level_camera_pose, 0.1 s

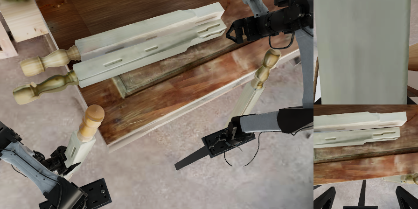R 379 585 510, -21 88 43, 92 2 40, 95. L -168 1234 216, 69 59 42, -50 -2 86, 75. Camera 896, 17 91 38, 98 -18 0
R595646378479588543592502540095 L458808304569559542450498586075

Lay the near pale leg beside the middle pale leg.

L458809305569559543448498585033
